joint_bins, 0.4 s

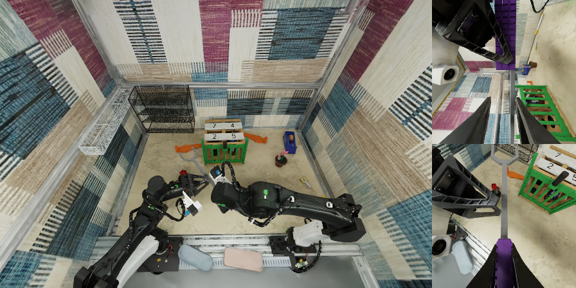R joints 81 83 91 -64 29 35, 140 25 283, 55 40 -74, 60 -80 1, 21. L joints -23 41 25 18 50 90, 187 86 283, 29 -96 2, 2 -1 -100, 39. Camera -124 30 897, 64 1 -77, -1 -100 -2

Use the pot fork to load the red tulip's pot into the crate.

128 129 129 127 128 129 0 145 116 126 122 144 127 110
